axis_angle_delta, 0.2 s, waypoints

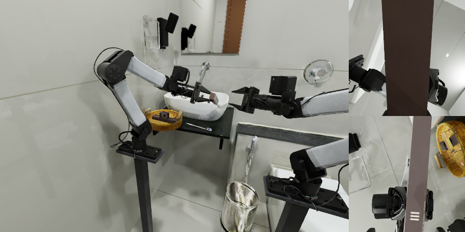R 211 -56 244, 48 87 -9, -34 9 -94, 51. L 219 38 236, 9 -98 -20, 41 -14 90, 28. Camera -502 -73 429, 86 36 -38, 39 -92 0

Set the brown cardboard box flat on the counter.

right gripper: 5.1
left position: -0.2 -0.5 2.0; rotation: -0.55 -0.74 -0.39 5.2; gripper: 2.7
